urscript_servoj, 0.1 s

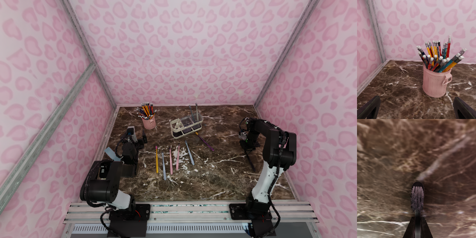R joints -12 117 80 -62 4 -20, 325 -378 14, -18 -4 -98, 16 -99 1, 7. L joints -2 88 17 67 -9 1, 390 314 158, 99 12 -6, 12 -99 -2, 92. Camera -112 51 889, 63 0 -77, 0 -100 -1
servoj([-0.2017, 2.0422, 1.4017, -1.0898, 0.0751, -0.3485]) # right
rq_move(236) # right
servoj([-0.0347, 1.5312, 0.3053, 1.1699, -0.1537, 0.0109]) # left
rq_move(0) # left

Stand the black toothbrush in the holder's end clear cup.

servoj([-0.1961, 2.0515, 1.3791, -1.0964, 0.0699, -0.3419]) # right
rq_move(255) # right
